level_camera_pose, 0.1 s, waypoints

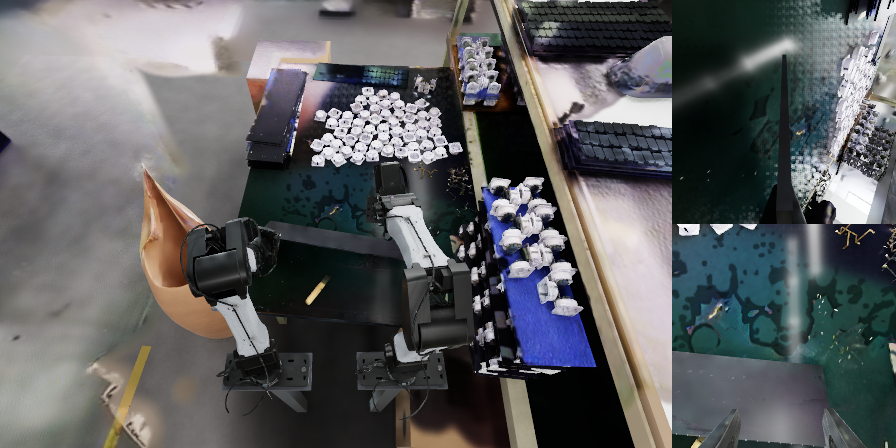R 116 789 533, 5 83 55, 100 0 -8, 55. L -193 924 535, 30 62 72, 13 -78 61, 4. Camera 1028, -2 85 53, 100 2 0
R529697383505583555600500492055 L452731384530562572513422561004

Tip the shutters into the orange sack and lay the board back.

R529697383505583555600500492054 L464734386531563571513423562000
